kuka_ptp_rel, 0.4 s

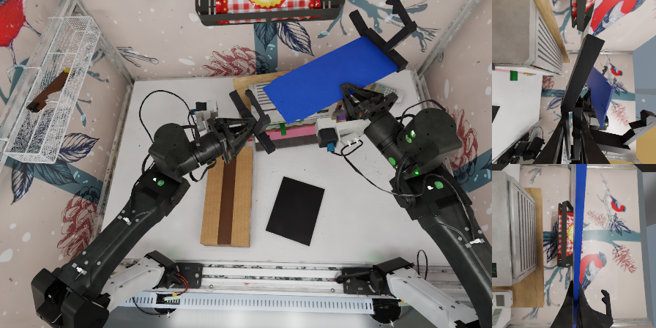R joints 18 63 61 2 -12 -90, 358 -151 401, 87 50 0, 0 0 100, 4. L joints -28 69 53 13 30 -91, 313 43 338, 53 -85 -5, 6 -3 100, 20. Camera 0 5 853, 39 8 -92, 3 -100 -8

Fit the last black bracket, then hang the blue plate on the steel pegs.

R: GRIP(0.0)
L: PTP_REL {A1 -0.01, A2 -0.05, A3 -0.19, A4 0.22, A5 -0.29, A6 -0.02}
L: GRIP(0.0)
